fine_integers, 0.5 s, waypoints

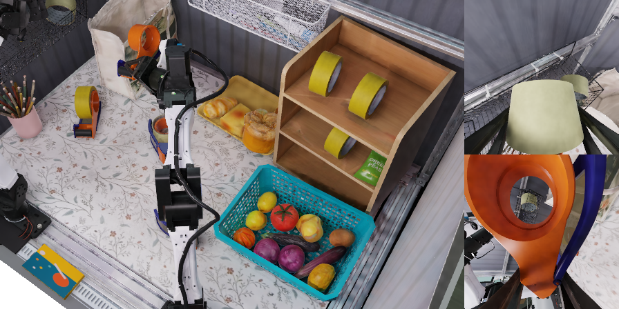R 403 150 311, 9 97 -24, 34 -26 -90, 46. L 348 474 414, 51 72 -46, 81 -59 -3, 86. Camera -249 -593 1248, 49 33 -81, 55 -83 -1
40330,15047,31097,-18110,-2591,-3262,4572,34813,47383,41382,-20867,-10433,-12488,8580

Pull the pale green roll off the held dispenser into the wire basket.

40273,15046,30854,-18133,-2584,-3165,209,35852,49748,36561,-21783,-11992,-10792,8178
